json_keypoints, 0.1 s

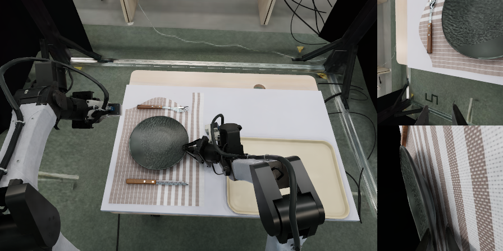R 395 -5 20, 32 82 -47, -18 -44 -88, 15. L 441 251 168, 45 -32 -83, -89 -4 -46, 25. Camera 58 -16 798, 48 1 -88, 4 -100 1
{"right": {"points": [357.1, -103.4, 77.0, 398.6, 2.7, 35.4, 392.4, -12.6, 4.8]}, "left": {"points": [387.7, 290.0, 268.0, 421.5, 250.1, 157.7, 461.1, 252.0, 178.1]}}

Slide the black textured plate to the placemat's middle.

{"right": {"points": [355.5, -102.1, 79.9, 395.3, 8.5, 46.4, 387.6, -11.3, 4.6]}, "left": {"points": [387.6, 289.9, 268.0, 421.4, 250.0, 157.8, 460.7, 251.9, 178.0]}}
